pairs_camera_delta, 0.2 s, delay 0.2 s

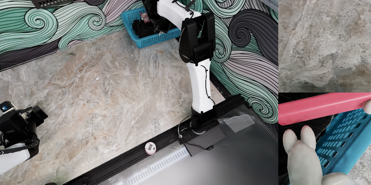R 131 -340 805, 36 -3 93, 88 36 -32, 42. L -492 101 658, -58 -31 75, 74 -59 32, 94. Camera 700, 0 -46 -89

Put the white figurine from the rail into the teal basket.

R: position x=+12 y=-62 z=+34 rotation rx=+12.7 ry=+5.1 rz=+8.8 grip=-10 | L: rotation rx=+0.1 ry=-0.1 rz=+0.0 grip=+1
